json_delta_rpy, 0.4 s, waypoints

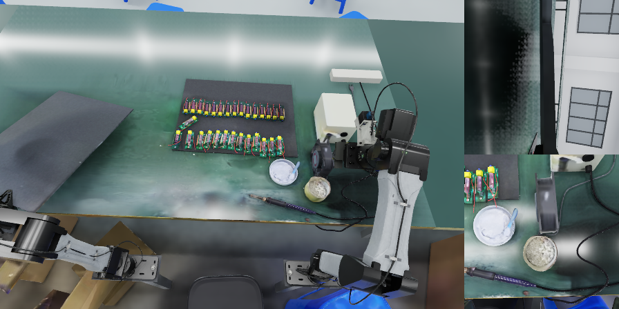R 273 -354 316, 49 -1 -87, -1 -100 0, 92. L 187 679 149, 96 17 -22, 22 6 97, 4. Camera -111 -15 981, 49 0 -87, 3 -100 2

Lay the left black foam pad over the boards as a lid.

{"right": {"position": {"x": 0.0, "y": 0.0, "z": 0.2}}, "left": {"position": {"x": 3.7, "y": -17.9, "z": 20.3}, "rotation": {"roll": 0.4, "pitch": -4.0, "yaw": -4.5}, "grip": 0.00}}
